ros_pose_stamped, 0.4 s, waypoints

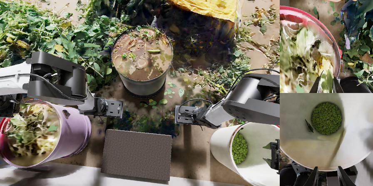R -125 -425 334, 1 2 -100, -100 6 -1, 34. L -40 484 376, -3 19 -98, 100 9 -1, 22. Camera -83 -1 923, 23 7 -97, 9 -99 -5
right_pose: {position: {x: -0.1253, y: -0.4255, z: 0.3339}, orientation: {x: -0.684, y: 0.729, z: 0.005, w: 0.009}}
right_gripper: {position: 0.0343}
left_pose: {position: {x: -0.0401, y: 0.4836, z: 0.3762}, orientation: {x: -0.673, y: -0.734, z: -0.061, w: 0.073}}
left_gripper: {position: 0.0225}

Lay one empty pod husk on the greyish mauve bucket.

right_pose: {position: {x: -0.1264, y: -0.4272, z: 0.3335}, orientation: {x: -0.684, y: 0.730, z: 0.003, w: 0.007}}
right_gripper: {position: 0.0337}
left_pose: {position: {x: -0.1023, y: 0.4750, z: 0.3628}, orientation: {x: -0.604, y: -0.794, z: -0.042, w: 0.058}}
left_gripper: {position: 0.0200}
